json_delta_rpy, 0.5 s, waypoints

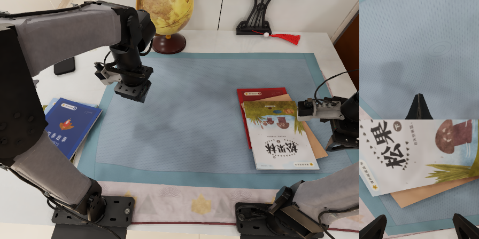R 215 -384 64, -5 3 -100, 98 -21 -5, 92. L 294 138 89, 1 0 -100, 96 -30 1, 0. Camera -45 -5 545, 51 5 -86, 5 -100 -2

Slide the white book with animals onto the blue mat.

{"right": {"position": {"x": -2.7, "y": -4.1, "z": -28.9}, "rotation": {"roll": -2.2, "pitch": -2.6, "yaw": 2.7}}, "left": {"position": {"x": -9.5, "y": 4.8, "z": 15.5}, "rotation": {"roll": 0.1, "pitch": -0.2, "yaw": 0.4}}}
